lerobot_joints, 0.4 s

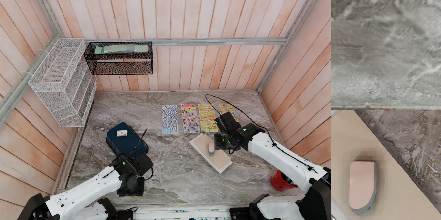R joints 28 78 59 -52 12 30, 279 -198 140, 39 -3 -92, -8 -100 0, 50. L joints -47 62 37 -66 0 -46, 97 203 68, -1 2 -100, -1 -100 -2, 45. Camera -108 68 874, 63 -1 -78, -2 -100 -1
{"right_j1.pos": 27.8, "right_j2.pos": 77.6, "right_j3.pos": 59.2, "right_j4.pos": -51.6, "right_j5.pos": 12.3, "right_j6.pos": 29.9, "right_grip.pos": 55, "left_j1.pos": -46.7, "left_j2.pos": 61.5, "left_j3.pos": 36.9, "left_j4.pos": -65.8, "left_j5.pos": -0.2, "left_j6.pos": -46.0, "left_grip.pos": 49}

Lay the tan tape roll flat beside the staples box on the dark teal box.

{"right_j1.pos": 27.8, "right_j2.pos": 77.6, "right_j3.pos": 59.2, "right_j4.pos": -51.6, "right_j5.pos": 12.3, "right_j6.pos": 29.7, "right_grip.pos": 55, "left_j1.pos": -41.9, "left_j2.pos": 62.3, "left_j3.pos": 43.8, "left_j4.pos": -73.0, "left_j5.pos": 0.0, "left_j6.pos": -42.7, "left_grip.pos": 44}
